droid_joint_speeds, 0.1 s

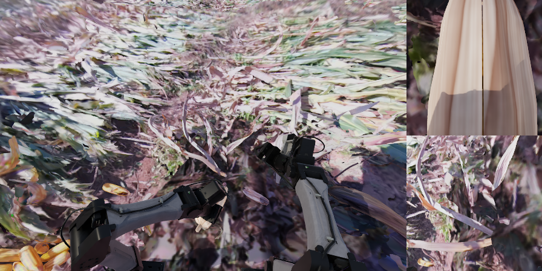R joints -10 73 67 -34 -28 30, 373 -230 433, 74 35 -57, -14 -75 -65, 92. L joints -57 84 59 -40 -9 -27, 209 -21 282, 35 -25 -90, -48 -87 6, 60. Camera -113 -19 1023, 70 5 -71, 6 -100 -1

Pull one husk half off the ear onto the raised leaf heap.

[0.07, -0.11, -0.53, 0.92, -0.35, 0.72, 0.00, 0.01, 0.20, 0.72, -0.61, -0.20, -0.02, 0.42]
